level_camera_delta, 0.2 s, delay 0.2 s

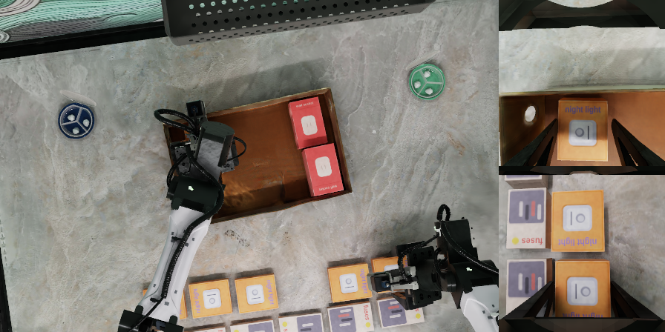R 291 1251 -164, -46 88 -10, -14 4 99, 75. L -90 1233 101, -8 88 46, 98 -1 18, 75. Camera 1273, 0 100 4, 100 0 0

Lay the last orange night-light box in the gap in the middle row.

R502501498499500498501 L499508498498501500499
